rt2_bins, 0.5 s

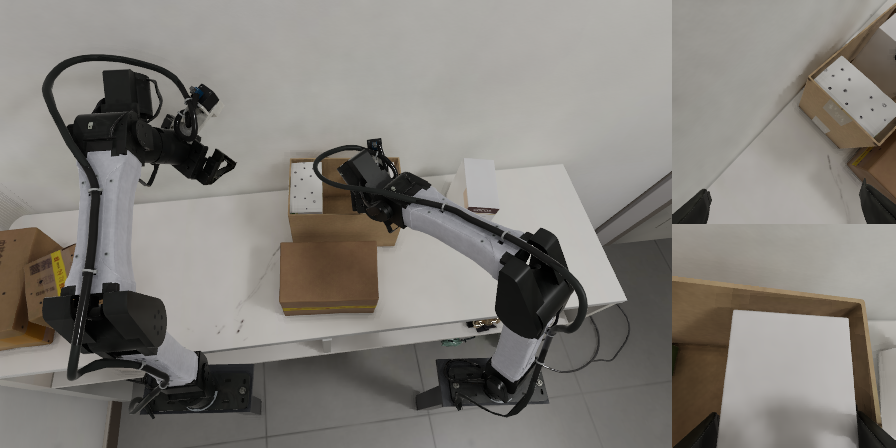R 400 -78 162, 66 -14 -74, 1 -98 19, 77. L 396 258 309, 48 -44 -75, -66 -75 2, 91. Camera -83 45 920, 46 -3 -89, -3 -100 2

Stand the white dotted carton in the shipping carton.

0 118 92 171 119 127 127 40 128 128 128 128 128 128 0
